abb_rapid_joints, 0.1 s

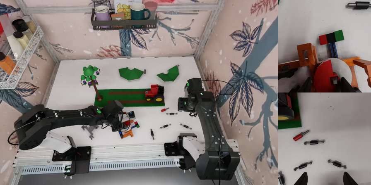R joints -4 52 49 -67 1 3, 190 -319 156, 34 -3 -94, -12 -99 -1, 53. L joints -58 82 38 -17 9 19, 146 18 56, 11 -49 -86, -98 -19 -2, 44. Camera -193 -48 893, 55 -3 -83, -4 -100 0
T_ROB_R: MoveAbsJ [-3.6,52.1,49.0,-66.6,1.1,2.9], vmax, fine, tool0;
T_ROB_R: g_MoveTo 53.1;
T_ROB_L: MoveAbsJ [-58.2,81.8,38.2,-17.0,9.4,18.9], vmax, fine, tool0;
T_ROB_L: g_MoveTo 44.4;

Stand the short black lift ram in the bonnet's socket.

T_ROB_R: MoveAbsJ [-8.7,53.5,51.1,-66.2,0.4,1.5], vmax, fine, tool0;
T_ROB_R: g_MoveTo 53.2;
T_ROB_L: MoveAbsJ [-58.9,77.7,42.2,-24.5,9.7,22.8], vmax, fine, tool0;
T_ROB_L: g_MoveTo 43.6;
